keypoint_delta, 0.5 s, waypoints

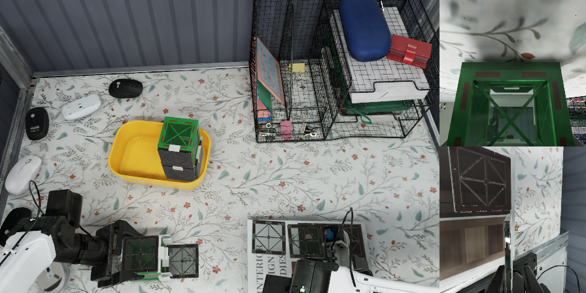R 263 760 119, 59 75 30, 78 -62 -1, 17. L -184 802 179, 71 70 4, -5 0 100, 77. Camera 864, -1 87 49, 100 1 0

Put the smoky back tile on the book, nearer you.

R500500500459531501539468500 L498501499497505459493505541
